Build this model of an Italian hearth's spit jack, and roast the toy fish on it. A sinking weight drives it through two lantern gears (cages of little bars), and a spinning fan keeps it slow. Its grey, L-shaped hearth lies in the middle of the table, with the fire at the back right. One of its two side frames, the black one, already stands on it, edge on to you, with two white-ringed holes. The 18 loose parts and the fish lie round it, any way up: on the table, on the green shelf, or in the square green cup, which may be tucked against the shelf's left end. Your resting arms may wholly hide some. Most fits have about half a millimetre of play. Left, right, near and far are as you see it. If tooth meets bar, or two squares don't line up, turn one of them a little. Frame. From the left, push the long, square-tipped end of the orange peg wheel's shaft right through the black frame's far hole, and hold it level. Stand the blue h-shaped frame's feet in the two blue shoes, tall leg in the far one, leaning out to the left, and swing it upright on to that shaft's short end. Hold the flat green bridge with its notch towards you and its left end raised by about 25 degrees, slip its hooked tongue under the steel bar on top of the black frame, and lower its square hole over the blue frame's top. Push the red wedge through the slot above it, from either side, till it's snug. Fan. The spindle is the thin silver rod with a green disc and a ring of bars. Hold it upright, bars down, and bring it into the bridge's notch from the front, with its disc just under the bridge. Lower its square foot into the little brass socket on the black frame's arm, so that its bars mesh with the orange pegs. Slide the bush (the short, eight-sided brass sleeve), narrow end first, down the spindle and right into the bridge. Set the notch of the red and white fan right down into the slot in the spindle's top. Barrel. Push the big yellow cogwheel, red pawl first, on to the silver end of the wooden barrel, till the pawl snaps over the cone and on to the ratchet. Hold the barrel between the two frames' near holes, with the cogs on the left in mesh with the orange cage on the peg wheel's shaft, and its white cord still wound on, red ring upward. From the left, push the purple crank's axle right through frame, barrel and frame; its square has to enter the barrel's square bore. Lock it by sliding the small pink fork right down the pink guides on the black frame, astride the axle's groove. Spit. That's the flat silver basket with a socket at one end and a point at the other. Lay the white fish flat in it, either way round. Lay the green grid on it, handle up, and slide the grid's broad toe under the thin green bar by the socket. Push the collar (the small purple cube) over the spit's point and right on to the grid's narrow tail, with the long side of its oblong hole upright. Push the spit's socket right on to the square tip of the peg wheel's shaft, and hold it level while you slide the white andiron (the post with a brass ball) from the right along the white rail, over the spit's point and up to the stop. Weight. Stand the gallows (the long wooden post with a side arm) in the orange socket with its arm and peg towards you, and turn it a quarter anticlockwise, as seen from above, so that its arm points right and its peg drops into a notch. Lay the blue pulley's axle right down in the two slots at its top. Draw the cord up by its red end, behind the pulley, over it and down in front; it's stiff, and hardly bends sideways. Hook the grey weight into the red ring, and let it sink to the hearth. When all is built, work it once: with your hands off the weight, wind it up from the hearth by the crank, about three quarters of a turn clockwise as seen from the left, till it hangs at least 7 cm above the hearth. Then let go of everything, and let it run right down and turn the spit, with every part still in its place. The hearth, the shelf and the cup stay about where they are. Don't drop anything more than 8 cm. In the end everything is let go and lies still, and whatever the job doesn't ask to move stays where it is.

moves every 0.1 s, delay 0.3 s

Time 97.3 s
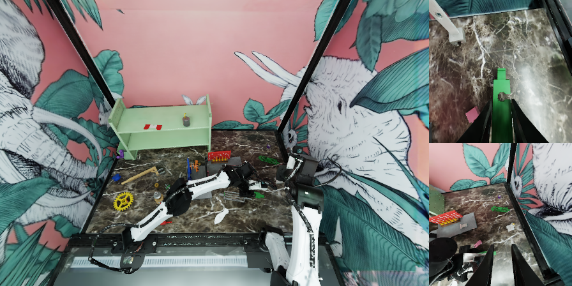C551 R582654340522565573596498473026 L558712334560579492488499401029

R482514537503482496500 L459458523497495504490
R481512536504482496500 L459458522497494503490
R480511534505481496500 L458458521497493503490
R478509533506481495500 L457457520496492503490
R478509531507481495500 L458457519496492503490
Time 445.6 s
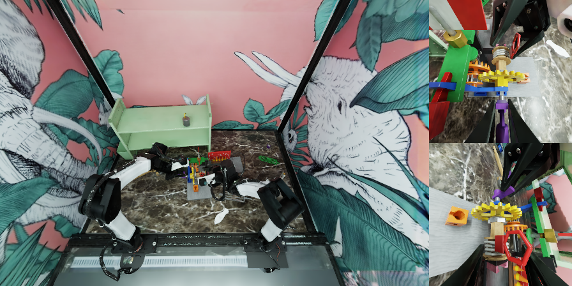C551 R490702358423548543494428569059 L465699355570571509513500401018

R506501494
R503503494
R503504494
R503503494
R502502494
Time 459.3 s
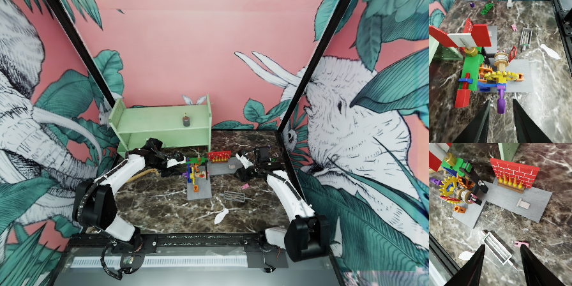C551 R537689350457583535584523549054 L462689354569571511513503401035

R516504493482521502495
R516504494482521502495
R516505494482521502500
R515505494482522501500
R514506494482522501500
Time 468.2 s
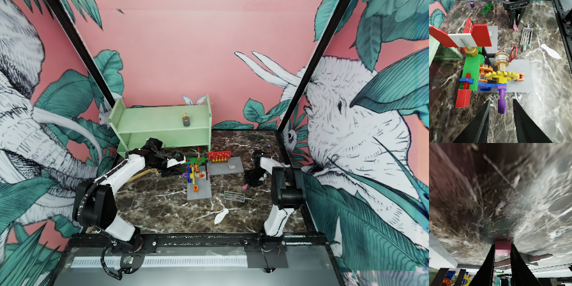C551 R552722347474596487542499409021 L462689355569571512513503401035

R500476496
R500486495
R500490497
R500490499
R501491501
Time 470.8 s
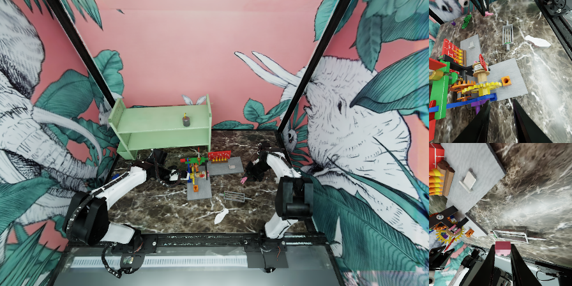C551 R545702349453588497578540451021 L468693342571570509489523403035

R474488511521478512490
R475487511521478512490
R474488511522479512490
R474487512522479512490
R472487513523479513490
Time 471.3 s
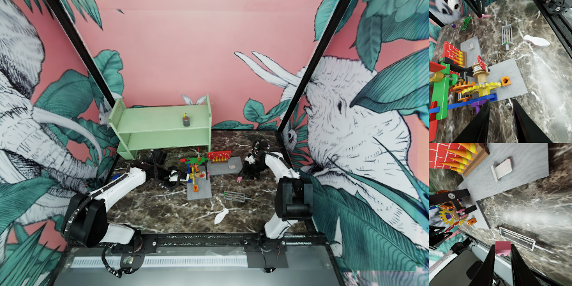C551 R538699350444583499581555480021 L468693341571569509488526404035

R472488512522479513490
R472488512523479513490
R472488512523480513490
R472489512523480513490
R471490512523480513490
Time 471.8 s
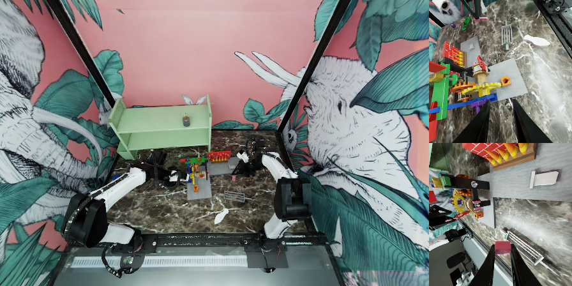C551 R530696352435576501576564511021 L468693341571569509487526404035

R471491512523481513490
R471493512523481513490
R472494511522481514490
R472496510522481514490
R473498510522481514490
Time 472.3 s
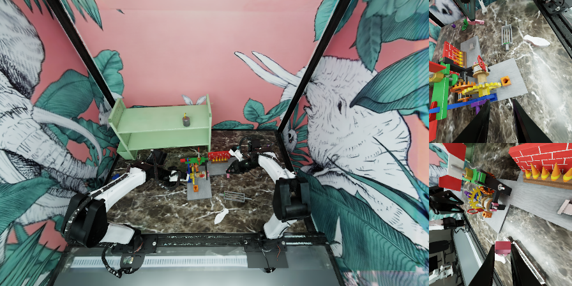C551 R522692354427568503563565543021 L468693341571569509487526404035

R473497509523482514490
R473498508523482514490
R473498507523482514490
R474501505522482514490
R475502504522482514490
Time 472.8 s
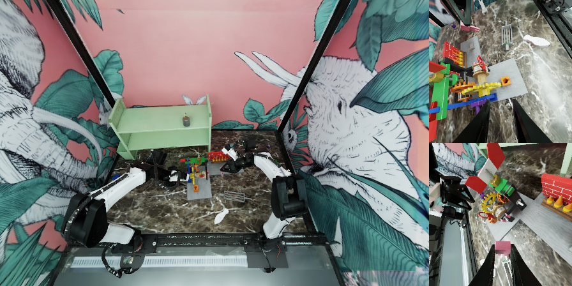C551 R513689357419559503544557569021 L468693341571569509487526404035

R477502504522483514490
R477502503522483514490
R478503501523483514490
R480504500522484514490
R485504500517487512490
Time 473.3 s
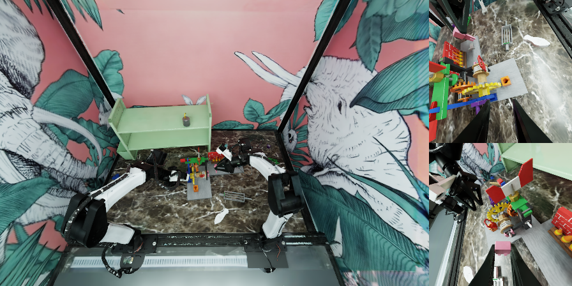C551 R505688359413549500523541588021 L468693341571569509487526404035

R487504500515488511490
R487504499515489511490
R487504498515489511490
R486505497516488512490
R487506497516488513490
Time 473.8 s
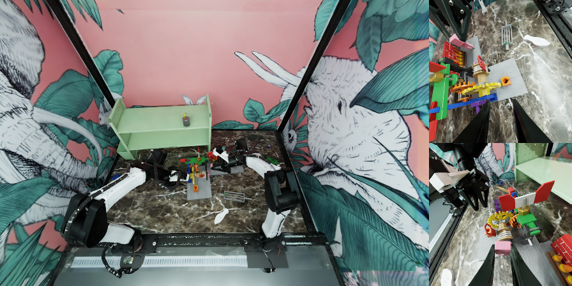C551 R500688360409540497506522597021 L468693341571569509487526404035

R489507497514489512490
R492506496510491509490
R494505497506494507490
R496504497503495505490
R496505497501496505490
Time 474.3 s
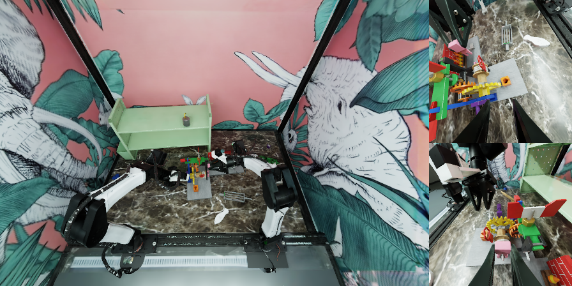C551 R496689360406533493494505600021 L468693341571569509487526404035

R497506496500496504490
R497506497500497504490
R497506497500497503490
R498503497
R499501498
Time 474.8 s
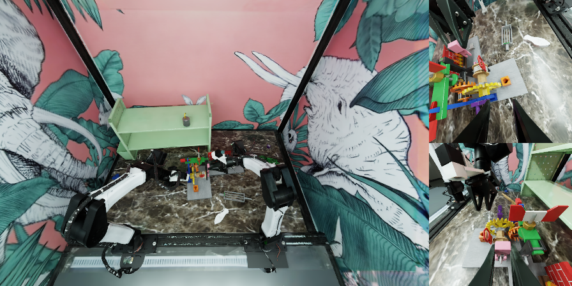C551 R496689360405530492491500600021 L468693341571569509487526404035

hold
hold
hold
hold
hold
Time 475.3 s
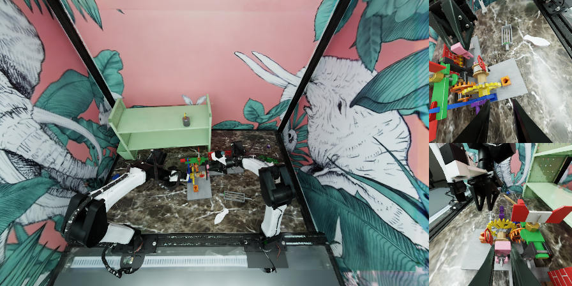C551 R495690359404528489489499599021 L468693341571569509487526404035

R500505500
R500508500
R500509500
R500510501
R499509501
R499509501500500500490
R499506501
R499503501
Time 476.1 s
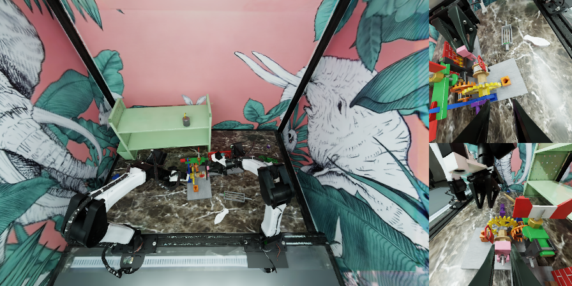C551 R495692359405528489489500599021 L468693341571569509487526404035

hold
hold
hold
R499502501499500499508
R499503501
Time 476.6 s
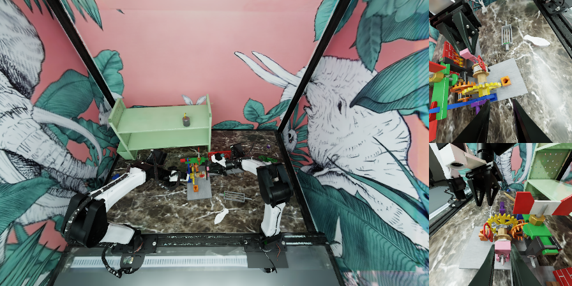C551 R495694359405528489489500599021 L468693341571569509487526404035

R499504502
R499504502
R500502502
R500500502
R500499502
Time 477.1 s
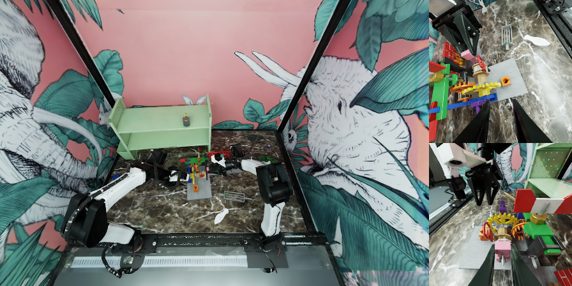C551 R495696359405528488488501599022 L468693341571569509487526404035

R500499502
R500499502
R500499502
R500500502
R500502502
R500504502
R500507502
R500507502
R500510502500500498500
R500513502
R500513502
R500500500500500500500
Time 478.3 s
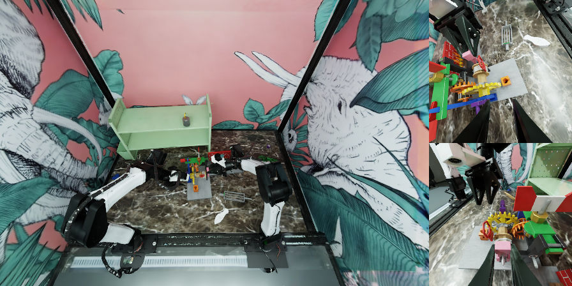C551 R495696359405527488488501599022 L468693341571569509487526404035

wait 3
R501501503501502499500
R503503505501504498500
R503503505501504498500
R504505507501506496500
R504505509502508495500
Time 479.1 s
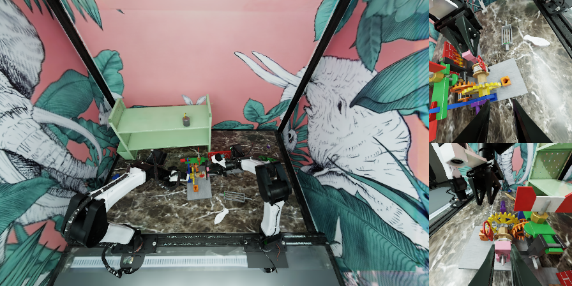C551 R495696359404526487487501599022 L468693341571569509487526404035

R504504508503508495500
R504502507502507496500
R504498504501505497500
R505496502501504498500
R505496500500503498500
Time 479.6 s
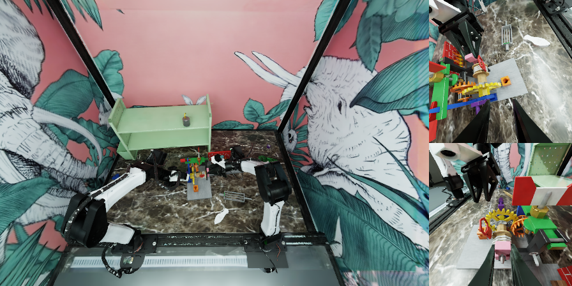C551 R495699359405528490491503600022 L468693341571569509487526404035

R504496498500501498500
R502496497
R502495496500499498500
R502495496499499499500
R502494497499498499500
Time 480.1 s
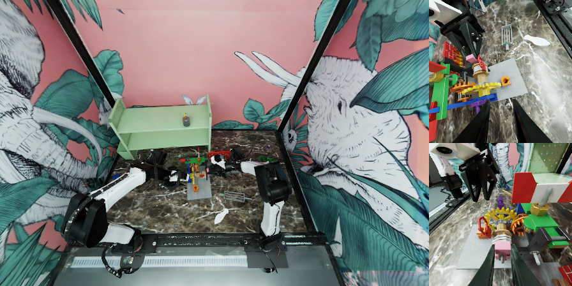C551 R495699359405529491491503600022 L468693341571569509487526404035

R502495496498498500500
R501495496497498500500
R501496495497497500500
R501497494496497501500
R500497494496497501500
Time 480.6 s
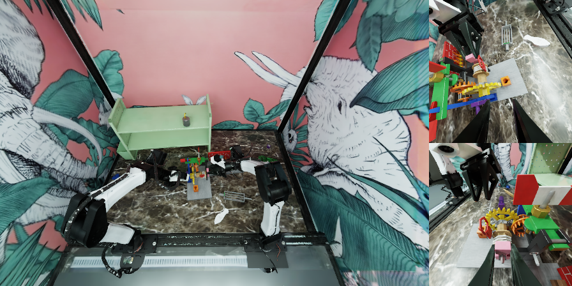C551 R495699359405530490490502599022 L468693341571569509487526404035

R500498493496497501500
R500498493495496501500
R499498495497497502500
R499497497498497502500
R499497498499498502500
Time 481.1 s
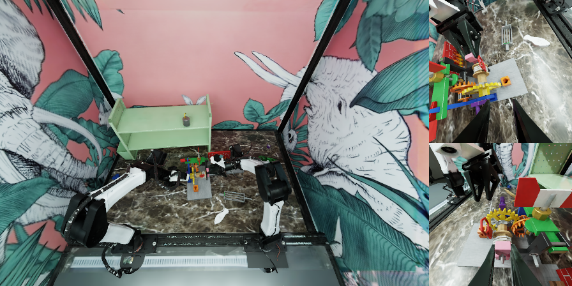C551 R495698359406531488487501599022 L468693341571569509487526404035

R498496500500498502500
R500497501500500502500
R501497502
R502497501499502502500
R503498501499503502500
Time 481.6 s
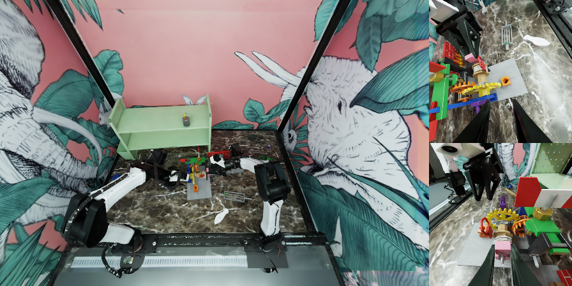C551 R495698359406531487486501599022 L468693341571569509487526404035

R503498501499503501500
R503496501500503501500
R503498501
R503501501
R503500500
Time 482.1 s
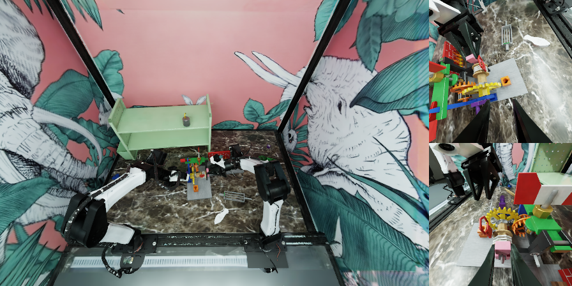C551 R495699359406531488488502599022 L468693341571569509487526404035

R503502500
R503505500
R503508500
R502510500
R503512500
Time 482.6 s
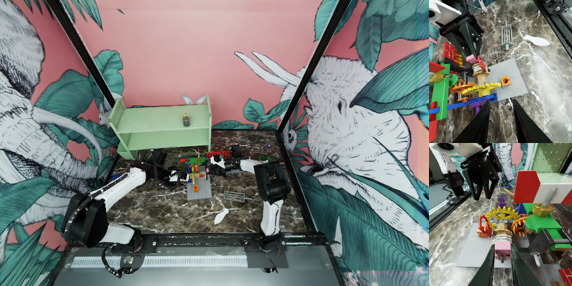C551 R495700359405530488488502599022 L468693341571569509487526404035

R503514501498502499500
R503511501498502499500
R503512500497502497500
R504515500497503496500
R505516500497503496500
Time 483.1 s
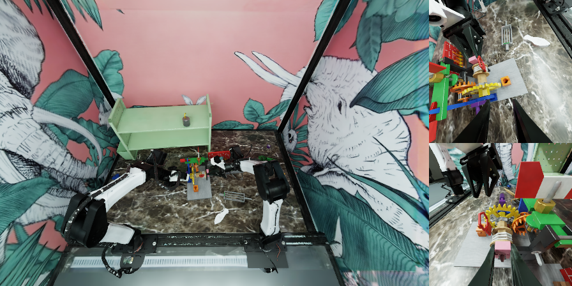C551 R495701359405529489489501599022 L468693341571569509487526404035

R505516501497503496500
R505516501497503496500
R504513500497502497500
R503510500498502498500
R503508500
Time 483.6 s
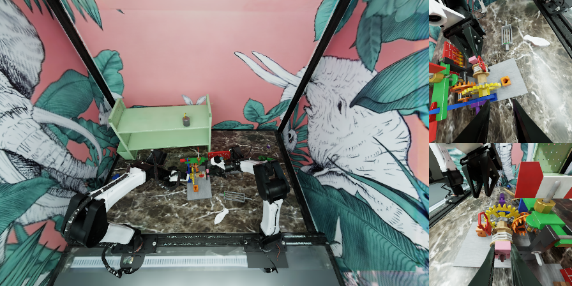C551 R495701359405529489489501599022 L468693341571569509487526404035

R503505501499501500500
R502502501
R501500501500500501500
hold
R502500501
R502500501
R502500501
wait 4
R500500500500500501514 L511489498505503497500
R500500500500500501512 L521478495510507493500
R501500500500500501507 L520479496510506493500
R506500500 L521472495511507491500
R511499500 L521469492511507490500
R512499500 L520472491510507491500
R513497500 L524483490511509489500
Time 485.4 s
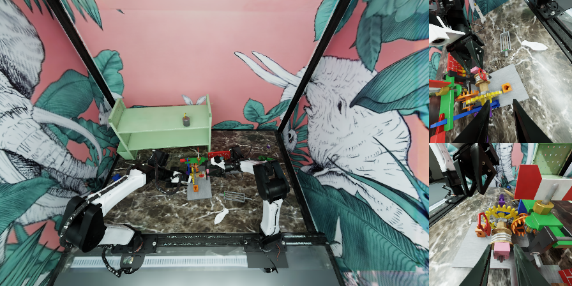C551 R494701360405528489488499599034 L472689339574567510483533407035

R513494500 L527497491512510488500
R514492501 L529517490512510488500
R515492500 L529527491512510488500
R512494499 L523520497510507489500
R512492493499497496500 L521514500510506489500
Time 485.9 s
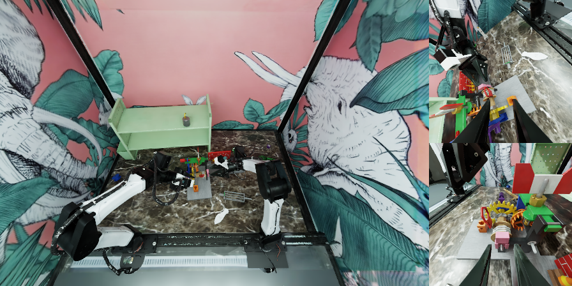C551 R499701360405528490489500599034 L480684335581558509477547415035

R513488488500496493500 L519508498511505488500
R508482476501492487500 L517507495509505489500
R503481465502489482500 L514507495507505491500
R498478456504487478500 L511502499506503492500
R496474452507485476500 L509500500504503494500
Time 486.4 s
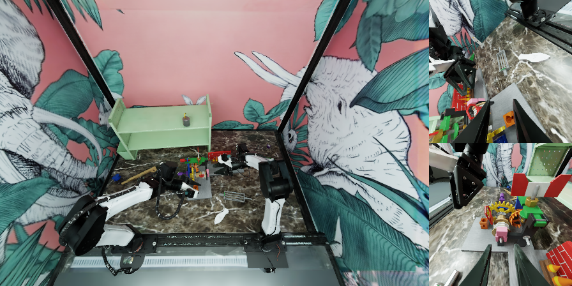C551 R504698360405529488487498599034 L487694330586550507473557422035

R498476452508485475500 L506500499502502495500
R502480454508486474500 L504501499501501497500
R507485455508487473505 L503501499
R509487456509488473505 L502503498
R513489458510488474500 L502503498
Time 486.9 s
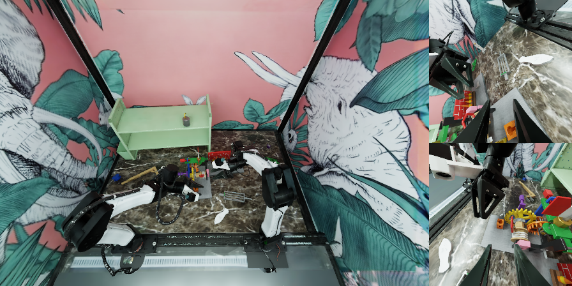C551 R501690347416549477471496596034 L490695330589545507474563427035

R515490459512488474500 L501503499
R519493462513489474500 L501503499
R521494464514490474500 L501502499
R524498467514491475500
R527503470514492474500
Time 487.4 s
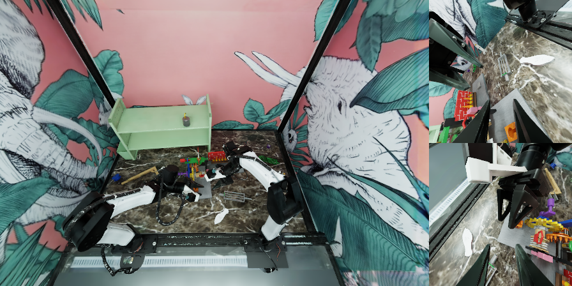C551 R501686332436572472454494589038 L490695329590544507475564427035

R530510472514492474500
R532515474515493473500
R534521479516493474500
R534524483517493474500
R533531489518494476505
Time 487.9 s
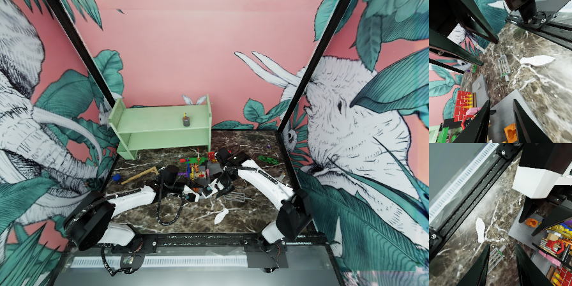C551 R505686320459588478440492579038 L490695329590543507475564427035

R529534495518494478505
R525529501516496483500
R519523506514498487500
R515518508513499491500
R513515506511499493500
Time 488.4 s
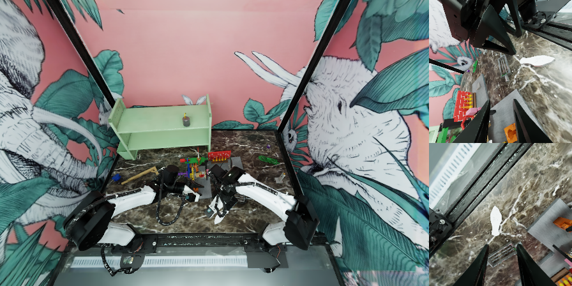C551 R513698311485598487429499571042 L490695329590543507475564427035

R512512505509499494500
R510509505508499495500
R509506505508499496500
R509506504507499496500
R510506504507499495500
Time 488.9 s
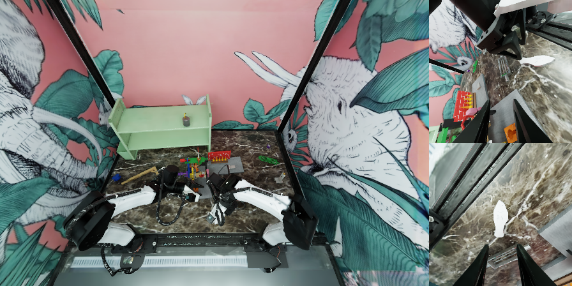C551 R516707311494600494428499569042 L490695329590543507475564427035

R509505504507499495500
R509505503506499495500
R509502503505499495500
R509501503505500495500
R509499503505500495500
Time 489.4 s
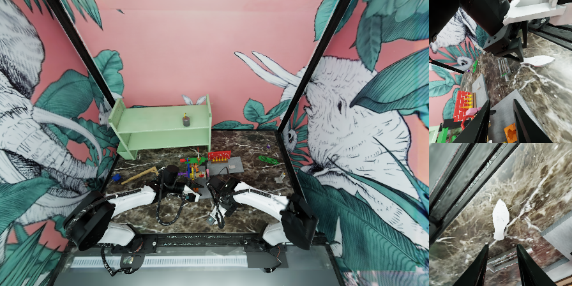C551 R517710311495600498427498568042 L490695329590543507475564427035

R510499503504500495500
R510499502504500495500
R510499502504500495500
R509499501503500496500
R508498501502500497500
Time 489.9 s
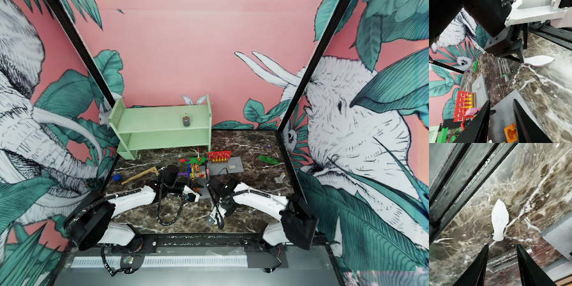C551 R517711311495600499427497568042 L490695329590543507475563427035

R506498500
R504498499
R502500499
hold
hold
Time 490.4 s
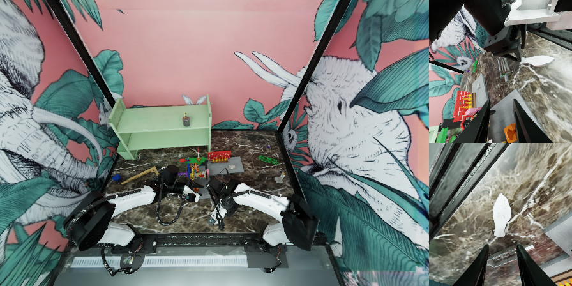C551 R519710312499600502427497568042 L490695329590543507475563427035

hold
R500509499
R501518499499501501500
R500517500
R495517502
R492515504500500504500
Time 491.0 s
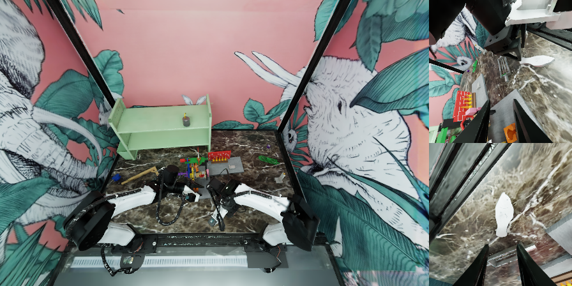C551 R520712311500600502427499568042 L490695329590543507475563427035

R493517503500501503500
R493514503
R492512503
R492511503
R493512502
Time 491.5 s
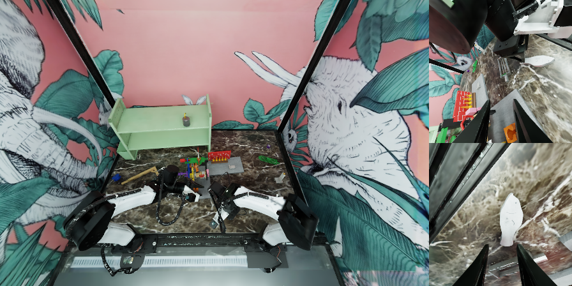C551 R522717310501600501427500568042 L490695329590543507475563427035

R493512501
R493512501499500502500
R493510501
R493507501
R493505501
